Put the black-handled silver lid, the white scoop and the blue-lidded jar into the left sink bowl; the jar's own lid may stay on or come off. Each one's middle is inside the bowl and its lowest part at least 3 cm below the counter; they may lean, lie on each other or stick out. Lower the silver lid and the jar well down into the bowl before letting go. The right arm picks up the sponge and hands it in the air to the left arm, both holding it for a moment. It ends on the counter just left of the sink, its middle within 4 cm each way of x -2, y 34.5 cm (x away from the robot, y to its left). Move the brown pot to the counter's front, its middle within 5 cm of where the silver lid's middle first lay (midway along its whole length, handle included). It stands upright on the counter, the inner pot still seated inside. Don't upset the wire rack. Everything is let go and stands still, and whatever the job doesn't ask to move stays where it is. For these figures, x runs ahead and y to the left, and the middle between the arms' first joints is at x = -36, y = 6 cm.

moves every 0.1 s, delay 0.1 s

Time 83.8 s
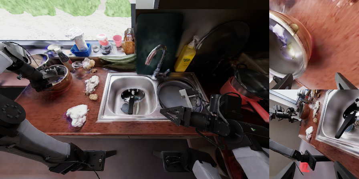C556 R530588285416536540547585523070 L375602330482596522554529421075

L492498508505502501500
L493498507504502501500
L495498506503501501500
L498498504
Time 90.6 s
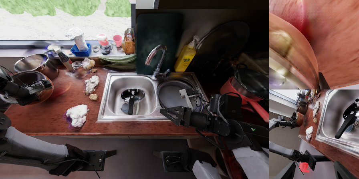C556 R530588285416536540547585523070 L358613310481597518571526435016

L512519472494497494490
L514521478494499494490
L513520482495499495490
L509517485496499497490
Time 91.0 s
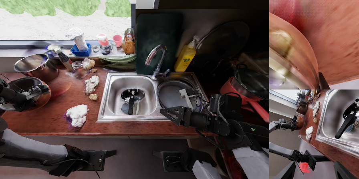C556 R530588285416536540547585523070 L358617303483598514576522438016

L507517485497499497490
L508514486497499497490
L510515488497500497490
L511516490496501497490
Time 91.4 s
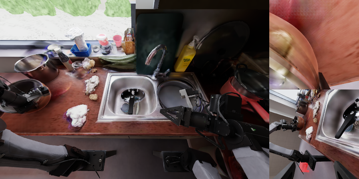C556 R530588285416536540547585523070 L356619301483597514577522440016

L513517491496501497490
L513515491496501496490
L513513490496501496490
L513511491496501496490
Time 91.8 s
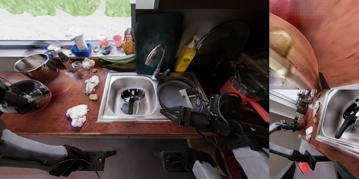C556 R530588285416536540547585523070 L356620301482597514577523440016

L513512490496501496490
L513512490496501496490
L513512490496501496490
L513509491496501496540
L509505493497501497540
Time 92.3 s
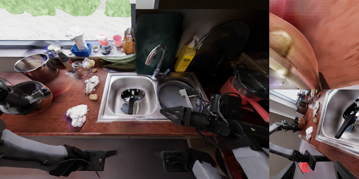C556 R530588285416536540547585523070 L357622301482597515577523440025

L510505493496501496540
L519524486490501489519
L521533484488501486512
L521532483488501486500
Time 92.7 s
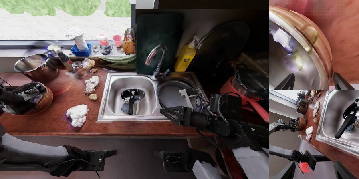C556 R530588285416536540547585523070 L354615303473594521574534442070

L520529484489500487500
L518520485491500490500
L515512488493500492500
L512507490495500494500
